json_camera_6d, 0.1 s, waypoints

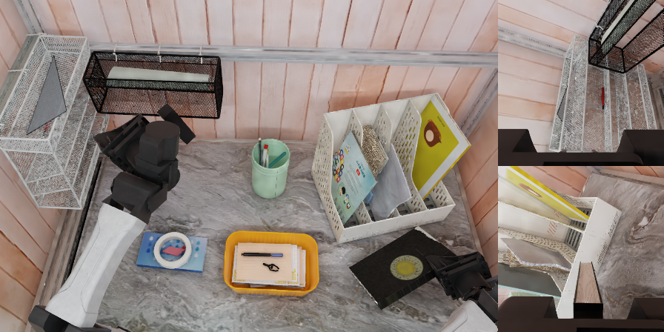R 430 229 1037, -5 -43 90, 45 80 40, 21. L -294 -46 888, -61 -53 59, 36 48 80, 29. Camera 1134, 0 -57 -82
{"right": {"position": [0.430, 0.229, 1.037], "rotation": [0.892, -0.426, -0.151, 0.449, 0.798, 0.401], "gripper": 0.021}, "left": {"position": [-0.294, -0.046, 0.888], "rotation": [0.709, -0.698, 0.103, 0.360, 0.484, 0.798], "gripper": 0.029}}

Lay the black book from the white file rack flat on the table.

{"right": {"position": [0.406, 0.251, 1.072], "rotation": [0.988, -0.129, 0.086, 0.084, 0.912, 0.403], "gripper": 0.000}, "left": {"position": [-0.294, -0.046, 0.889], "rotation": [0.711, -0.696, 0.105, 0.354, 0.483, 0.801], "gripper": 0.029}}
